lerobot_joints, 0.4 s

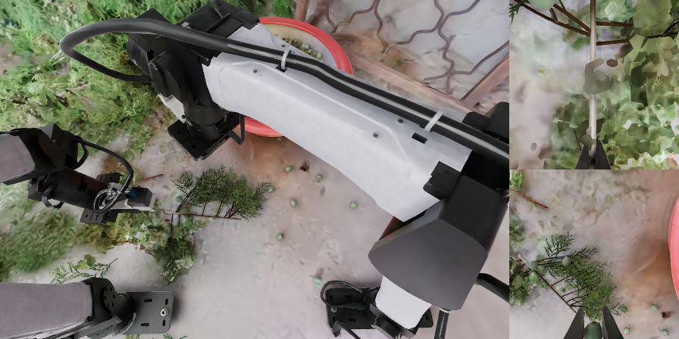R joints 49 116 109 -72 1 4, 284 75 166, 14 15 -98, 71 -70 0, 13. L joints 20 93 44 -53 22 118, 202 254 24, -6 -42 -91, -99 11 2, 3. Camera 57 -3 571, 40 -2 -92, -2 -100 2
{"right_j1.pos": 49.2, "right_j2.pos": 115.6, "right_j3.pos": 109.2, "right_j4.pos": -72.3, "right_j5.pos": 1.3, "right_j6.pos": 4.0, "right_grip.pos": 15, "left_j1.pos": 19.5, "left_j2.pos": 92.9, "left_j3.pos": 43.7, "left_j4.pos": -53.3, "left_j5.pos": 22.5, "left_j6.pos": 118.0, "left_grip.pos": 3}

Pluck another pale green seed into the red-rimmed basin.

{"right_j1.pos": 40.6, "right_j2.pos": 121.3, "right_j3.pos": 118.9, "right_j4.pos": -75.2, "right_j5.pos": 1.8, "right_j6.pos": 4.1, "right_grip.pos": 13, "left_j1.pos": 19.5, "left_j2.pos": 92.9, "left_j3.pos": 43.7, "left_j4.pos": -53.3, "left_j5.pos": 22.5, "left_j6.pos": 118.0, "left_grip.pos": 0}
